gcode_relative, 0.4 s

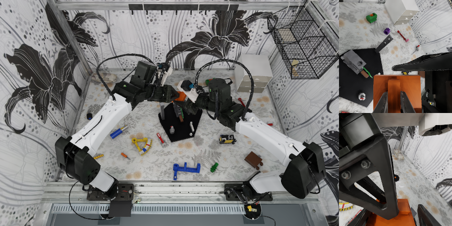R 329 1 288, 51 80 -32, 86 -46 22, 63. L 329 22 292, 33 -72 -61, -48 -68 55, 15. Camera -125 39 903, 52 1 -86, 0 -100 -1

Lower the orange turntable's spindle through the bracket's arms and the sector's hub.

T1 G91 G1 X-11.0 Y-16.6 Z7.2 A0.0 B-0.1 C0.0 S63.6
T2 G91 G1 X0.6 Y0.0 Z0.3 A0.0 B0.0 C0.0 S0.0
